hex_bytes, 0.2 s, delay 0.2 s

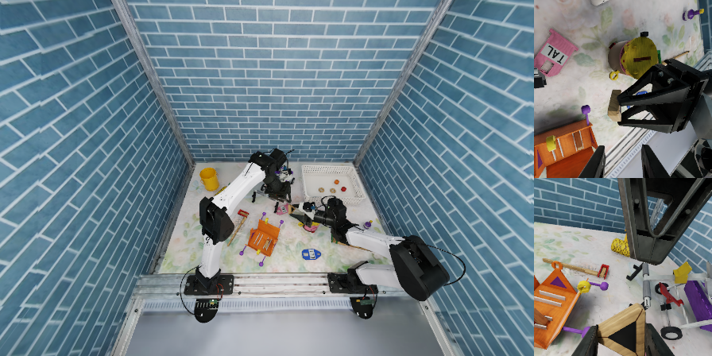R 131 700 405, -90 21 37, 31 -26 91, 41. L 90 635 420, 51 85 -13, 74 -51 -43, 33. Camera 864, 1 76 65, 100 -1 0

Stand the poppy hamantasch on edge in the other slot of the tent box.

8058098027FE81780CA97800800800800800800A57
